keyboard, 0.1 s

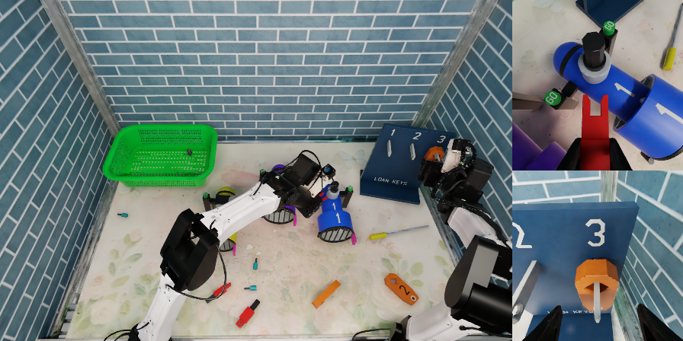R 532 679 567, 21 36 91, 97 0 -22, 72. L 169 756 486, 51 79 34, 57 -2 -82, 24. Camera 886, 0 78 63, 100 0 0

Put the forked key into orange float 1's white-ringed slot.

R> f1 w3 L> x24
